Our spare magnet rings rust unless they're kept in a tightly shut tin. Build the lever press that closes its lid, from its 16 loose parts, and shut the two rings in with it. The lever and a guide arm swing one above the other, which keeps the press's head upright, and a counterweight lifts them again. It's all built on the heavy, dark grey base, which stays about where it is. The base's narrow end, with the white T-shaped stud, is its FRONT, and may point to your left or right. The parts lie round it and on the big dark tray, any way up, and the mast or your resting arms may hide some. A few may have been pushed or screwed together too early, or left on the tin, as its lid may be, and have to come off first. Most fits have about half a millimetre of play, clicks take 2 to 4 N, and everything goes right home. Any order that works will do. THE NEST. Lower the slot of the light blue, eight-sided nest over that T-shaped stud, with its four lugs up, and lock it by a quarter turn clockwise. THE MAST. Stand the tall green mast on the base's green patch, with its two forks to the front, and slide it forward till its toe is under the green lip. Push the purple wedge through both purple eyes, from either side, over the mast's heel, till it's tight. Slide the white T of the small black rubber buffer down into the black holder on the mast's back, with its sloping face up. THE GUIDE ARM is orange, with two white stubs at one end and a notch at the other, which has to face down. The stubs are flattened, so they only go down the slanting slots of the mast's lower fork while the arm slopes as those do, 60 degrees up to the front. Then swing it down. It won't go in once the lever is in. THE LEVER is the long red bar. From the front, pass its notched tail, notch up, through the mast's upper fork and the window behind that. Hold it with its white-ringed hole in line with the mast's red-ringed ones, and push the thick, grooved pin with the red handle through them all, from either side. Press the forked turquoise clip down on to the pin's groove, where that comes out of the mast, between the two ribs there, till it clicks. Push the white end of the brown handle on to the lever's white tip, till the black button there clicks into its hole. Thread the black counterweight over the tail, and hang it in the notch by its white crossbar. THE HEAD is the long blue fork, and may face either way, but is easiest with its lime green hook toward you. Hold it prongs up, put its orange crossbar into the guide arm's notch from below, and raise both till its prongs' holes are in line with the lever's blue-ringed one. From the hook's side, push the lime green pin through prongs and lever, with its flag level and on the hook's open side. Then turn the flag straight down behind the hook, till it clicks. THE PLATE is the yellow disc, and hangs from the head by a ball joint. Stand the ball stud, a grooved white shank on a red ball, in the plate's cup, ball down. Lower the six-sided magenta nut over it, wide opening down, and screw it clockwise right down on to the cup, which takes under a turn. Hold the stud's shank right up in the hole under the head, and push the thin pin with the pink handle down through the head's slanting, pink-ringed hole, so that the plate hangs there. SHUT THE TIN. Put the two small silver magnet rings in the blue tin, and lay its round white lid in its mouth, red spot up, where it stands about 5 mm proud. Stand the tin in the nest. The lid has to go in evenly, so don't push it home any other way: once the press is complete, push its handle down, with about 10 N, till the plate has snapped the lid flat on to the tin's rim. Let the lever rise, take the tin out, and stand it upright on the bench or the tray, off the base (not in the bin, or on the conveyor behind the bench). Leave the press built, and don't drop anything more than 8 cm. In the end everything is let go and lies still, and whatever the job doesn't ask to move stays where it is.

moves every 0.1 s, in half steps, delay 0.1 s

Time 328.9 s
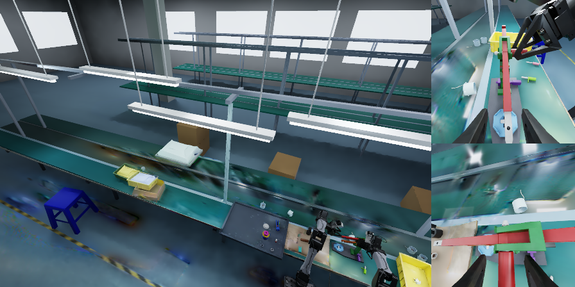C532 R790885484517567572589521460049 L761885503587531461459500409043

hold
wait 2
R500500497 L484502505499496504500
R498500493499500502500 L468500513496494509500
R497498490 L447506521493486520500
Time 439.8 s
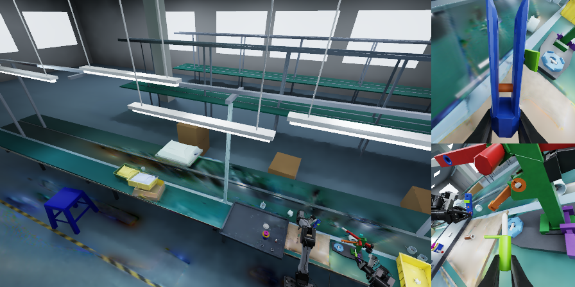C532 R778906465484521596581559500014 L723911533582558505521478405029

R490484497513486500490 L567484460520536460490
R495484496513488500490 L564494458517536463490
R498484499513488500490 L566498452517536460490
R500484500511490498490 L556496457515532466490
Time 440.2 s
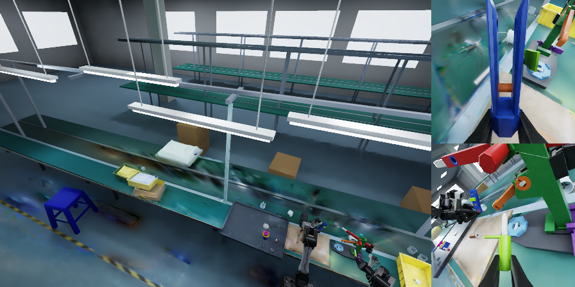C532 R777906464480519596579562504014 L734911527589545496503485401029

R500482500512492497490 L562504446512536467490
R502480501512492494490 L564502443513536465490
R502482501512494494490 L555502446512534467490
R502484501510494493490 L555510436508534469490
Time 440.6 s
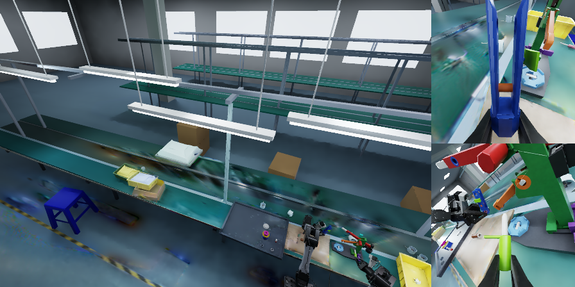C532 R777906464479518596577563506014 L743914521593535487489492401029

R502486501509494494490 L553510435506532472490
R500488500506496495490 L546508442505528474490
R502492501504498495490 L540508445501526478490
R502496501 L531504451499522482490
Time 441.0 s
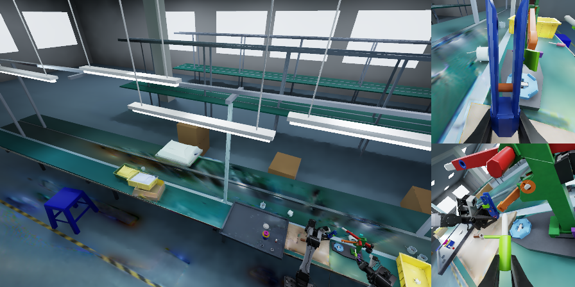C532 R777904464477514596578562510014 L752917513593528477476499403029

L522502459497518483490
L517502463495516486490
L513504465494516488490
L511504468493514490490
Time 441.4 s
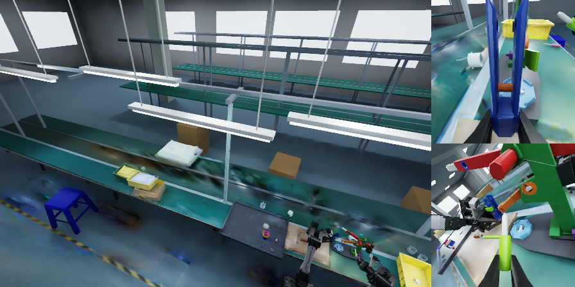C532 R777904464476514596579561510014 L756918509593524473472503404029

L509504467494514491490
L508506469493512492490
L507504470493512492490
L506506472492512494490
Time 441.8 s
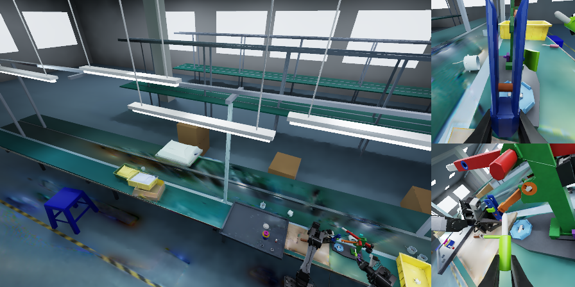C532 R777904465476514596579561510014 L758918507593523471470504405029

L505508469492510494490
L504508471491510496490
L502508474491510496490
L500504480491510496490
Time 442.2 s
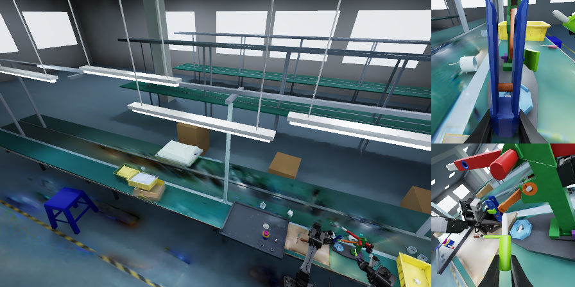C532 R777904465476514596579560511014 L760919505593522470469503405029

L497504483494508495490
L496502485494508495490
L496502485494508495490
L496504485492508497490
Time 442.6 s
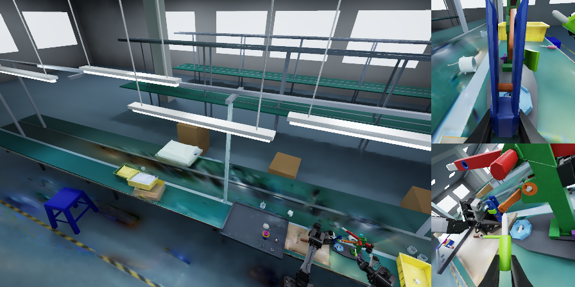C532 R777903465476514596579560511014 L760919505593521469468503405029

L497504488494506498490
L497500490
L498498496
hold
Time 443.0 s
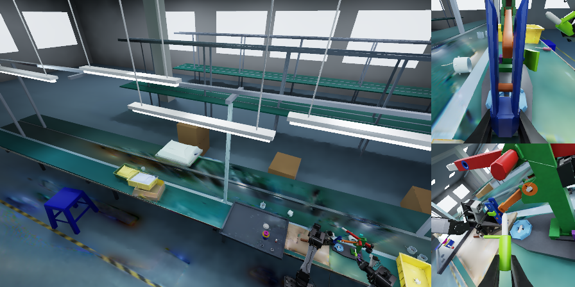C532 R777903464476514596579560511014 L759920503592519466465500406029

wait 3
L503498500
L506498499
L507498498500502500490
L508498499
L508498499
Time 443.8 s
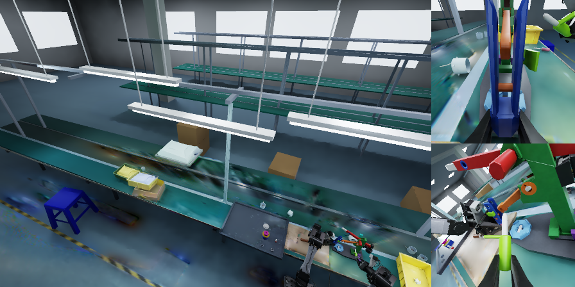C532 R777904464477514596579561510014 L760920503592519465465500406029

L510498500
L510498500
L512498501
L512498501500502500490
